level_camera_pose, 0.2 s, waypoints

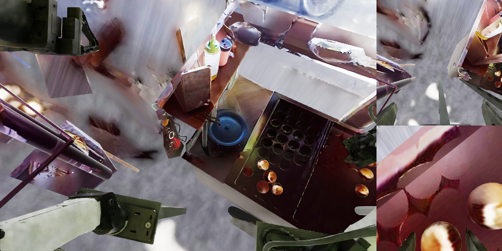R 557 814 200, 37 91 16, 35 2 -94, 53. L -227 247 256, 10 90 43, 99 -3 -17, 92. Camera 829, -9 92 38, 100 9 0
R639703300537591516535502406053 L443562314510590543599497483092

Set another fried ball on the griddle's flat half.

R642696303537591516535502406053 L443562314510589544599497483092
